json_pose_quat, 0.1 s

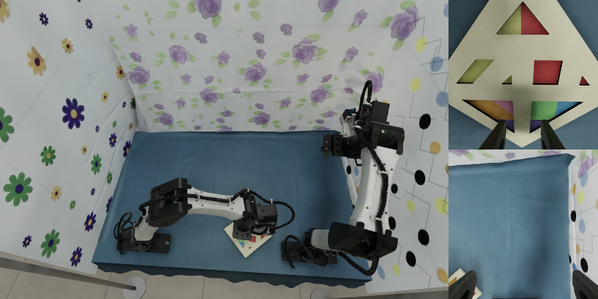R 269 -357 314, 45 0 -89, -2 -100 -1, 94. L 63 -59 34, 0 1 -100, -100 9 0, 34. Camera -185 -10 967, 55 4 -83, 6 -100 0
{"right": {"position": [0.269, -0.357, 0.314], "rotation": [0.003, -0.973, 0.009, -0.232], "gripper": 0.094}, "left": {"position": [0.063, -0.059, 0.034], "rotation": [0.005, -0.674, 0.738, 0.005], "gripper": 0.034}}

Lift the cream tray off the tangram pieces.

{"left": {"position": [0.064, -0.061, 0.028], "rotation": [0.005, -0.672, 0.740, 0.004], "gripper": 0.035}}
